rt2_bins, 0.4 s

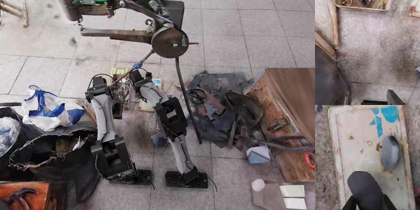R 449 86 46, 42 -9 -90, -15 -99 3, 34. L 248 231 160, 7 0 -100, 9 -100 1, 58. Camera -96 10 965, 46 1 -89, 5 -100 1

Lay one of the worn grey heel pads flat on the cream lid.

0 128 128 125 127 128 128 255 128 128 128 128 128 128 91
